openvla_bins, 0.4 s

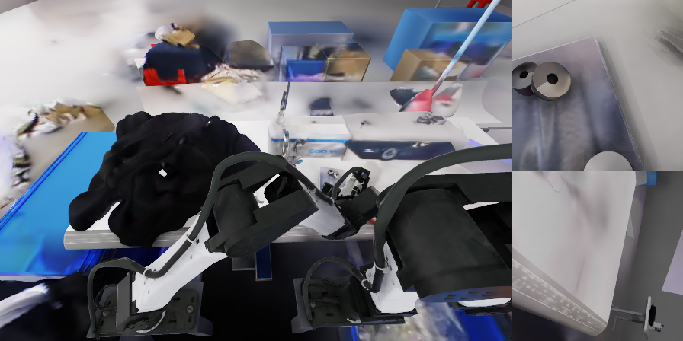R 487 140 480, 57 -37 74, 20 -80 -56, 91. L 267 71 654, 31 -30 90, 89 42 -17, 91. Camera 562, 0 -65 -76

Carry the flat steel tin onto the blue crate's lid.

128 128 128 128 128 128 255 117 126 130 130 119 109 255
